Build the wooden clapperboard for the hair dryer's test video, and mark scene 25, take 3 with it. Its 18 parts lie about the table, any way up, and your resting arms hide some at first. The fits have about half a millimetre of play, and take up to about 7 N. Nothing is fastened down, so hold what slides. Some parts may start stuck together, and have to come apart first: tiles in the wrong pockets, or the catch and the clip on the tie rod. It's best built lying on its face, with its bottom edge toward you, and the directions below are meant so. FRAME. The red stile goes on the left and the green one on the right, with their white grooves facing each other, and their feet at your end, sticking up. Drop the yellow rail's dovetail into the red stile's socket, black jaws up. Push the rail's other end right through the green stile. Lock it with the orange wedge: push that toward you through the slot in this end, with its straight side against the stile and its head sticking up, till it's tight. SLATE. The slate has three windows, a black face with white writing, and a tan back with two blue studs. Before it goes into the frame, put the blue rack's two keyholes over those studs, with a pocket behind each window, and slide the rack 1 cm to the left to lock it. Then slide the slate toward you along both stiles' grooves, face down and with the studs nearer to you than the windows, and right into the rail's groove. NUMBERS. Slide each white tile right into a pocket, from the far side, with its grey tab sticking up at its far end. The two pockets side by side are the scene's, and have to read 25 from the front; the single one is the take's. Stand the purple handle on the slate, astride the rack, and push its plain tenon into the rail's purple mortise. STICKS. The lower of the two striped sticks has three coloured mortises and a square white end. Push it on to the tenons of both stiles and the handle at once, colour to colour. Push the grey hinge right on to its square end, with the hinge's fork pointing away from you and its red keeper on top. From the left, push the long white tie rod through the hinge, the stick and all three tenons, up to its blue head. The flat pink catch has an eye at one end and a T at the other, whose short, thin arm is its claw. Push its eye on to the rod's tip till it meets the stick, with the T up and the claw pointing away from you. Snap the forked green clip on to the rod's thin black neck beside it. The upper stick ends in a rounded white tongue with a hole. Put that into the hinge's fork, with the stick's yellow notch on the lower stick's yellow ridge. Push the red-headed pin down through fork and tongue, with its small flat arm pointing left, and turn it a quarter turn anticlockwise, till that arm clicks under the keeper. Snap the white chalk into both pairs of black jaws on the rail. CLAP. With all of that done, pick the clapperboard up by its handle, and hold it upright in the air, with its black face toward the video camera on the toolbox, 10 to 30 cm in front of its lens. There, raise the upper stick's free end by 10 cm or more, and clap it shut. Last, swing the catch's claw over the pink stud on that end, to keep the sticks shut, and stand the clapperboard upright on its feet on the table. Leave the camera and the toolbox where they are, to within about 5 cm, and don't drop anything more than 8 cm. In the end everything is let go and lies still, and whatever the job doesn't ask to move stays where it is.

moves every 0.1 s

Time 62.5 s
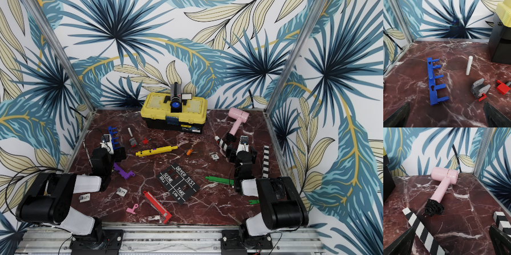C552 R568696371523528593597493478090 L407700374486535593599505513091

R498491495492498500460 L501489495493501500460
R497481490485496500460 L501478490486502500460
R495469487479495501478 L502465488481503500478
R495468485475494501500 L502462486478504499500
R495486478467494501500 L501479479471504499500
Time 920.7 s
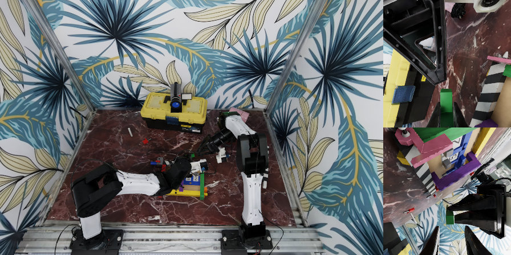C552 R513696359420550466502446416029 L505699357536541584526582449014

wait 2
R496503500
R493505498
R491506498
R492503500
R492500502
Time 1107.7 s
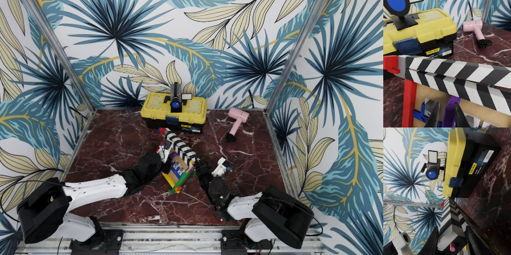C552 R512682346464503593514599502031 L483685355544540580586508449018

R502484502504502506490 L493518495494499506507
R502485502504502506490 L493518495495499506500
R503485502504502506490 L493518496495499506500
R503485502504502506490 L493518496495499505507
R503486502504502506490 L493518496495499505500
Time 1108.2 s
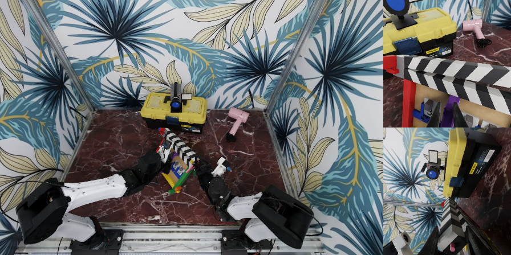C552 R511682346464503593514599502031 L483685354544541580585509448014

R503486502504502506490 L493518496495499505500
R503487501504502506490 L493518496496498505507
R503487501503501506490 L493518496496498505500
R503488500503501505490 L493518497496499505500
R502488500503501505490 L493518497496498505507
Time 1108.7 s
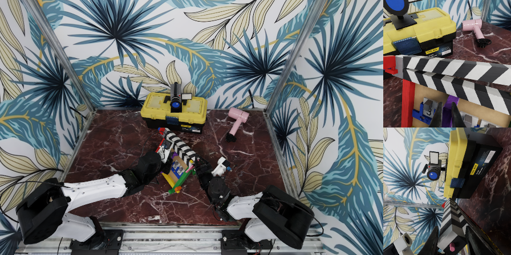C552 R512682347465503594513599502031 L484685354544541580585509448010

R501489499504500505490 L493518497496498505500
R502489500504500505490 L492518497496498505500
R502489500504500505490 L492518498496498505507
R501489499504500505490 L492518498496498505500
R500489499504500505490 L492518498496498505500
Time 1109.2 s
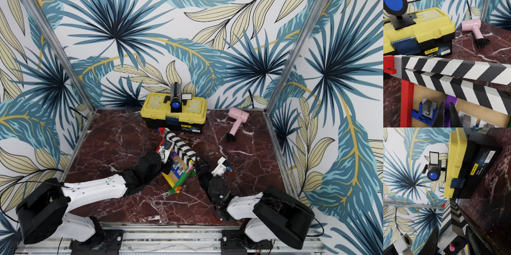C552 R512681347465503594513599502031 L484685354545541579585508448006

R500489499504500504490 L491518498496498505507
R501489499504500504490 L491518498496498505500
R501489499504500504490 L491518498496497505500
R501489499504500504490 L490518498496497505507
R501489499504500504490 L490518499496497505500
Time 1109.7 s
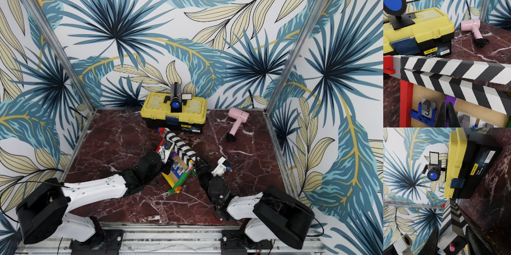C552 R512681347465503594512599502031 L484685354545541579585508447002

R501489499504500504490 L490518499496497506500
R501489499504500504490 L490518499496497506507
R501489499504500504490 L490518499496497506500
R501489500504500504490 L490518499496497505500
R501489500504500504490 L490518499496497505500
R501489499504500504490 L491514499497497505490
R500489499504500504490 L492511499497498504500
R501489499504500504490 L493508499498498503500
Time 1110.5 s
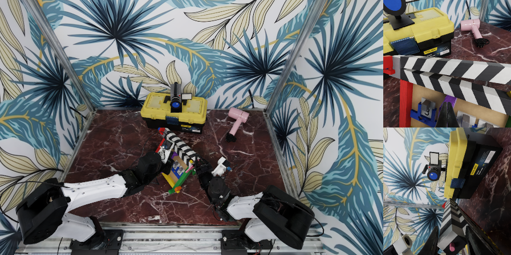C552 R512681347465502594512599502031 L484685354545541579584508447000

R501489500504500504490 L495505499499499502500
R501489500504500504490 L496501499499499501500
R501489499504500504490 L497498499500500500500
R501489499504500504490 L493494495500500500514
R501489499504500504490 L490490493500500500510
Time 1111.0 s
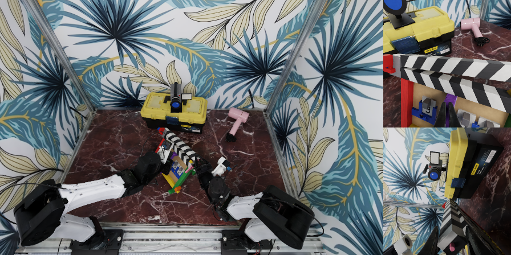C552 R512681347465501594511599503031 L483685352544544578584509447007

R501490499503500504490 L487488491500501500539
R501493499502500503490 L490479492501502497531
L497470497501505494517
R498506499498499498490 L503469500500509493500
R498507499498498497490 L505475501497513494500
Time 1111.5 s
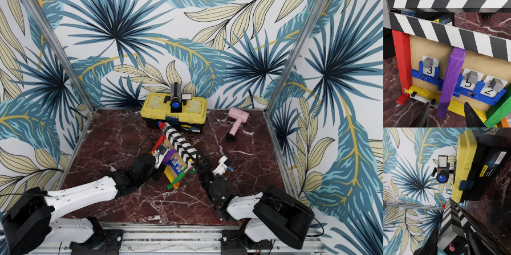C552 R512677347467495594506600507031 L473693347539561569581512443042

R498507499498498498490 L508476501495516495500
R498507499498499498490 L512472502495517494500
R497507499498498498490 L516469503497516493500
R498507499498499498490 L518469504499515492500
R499507500498499498490 L519470506503512491500
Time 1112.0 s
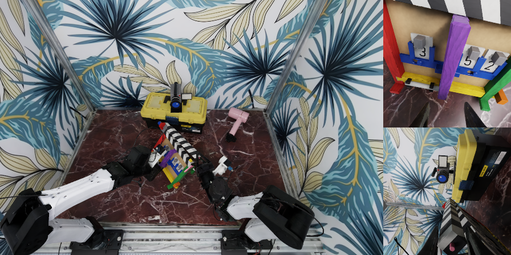C552 R512677347467495594506600507031 L469697343541576550573505432042

R498507499498499498490 L519472509504511491500
R499507500498499498490 L519472511505510492500
R498507499498499497490 L519471514505510492500
R499506500498499497490 L520469516507508491500
R498506499498499497490 L520469516508507490500
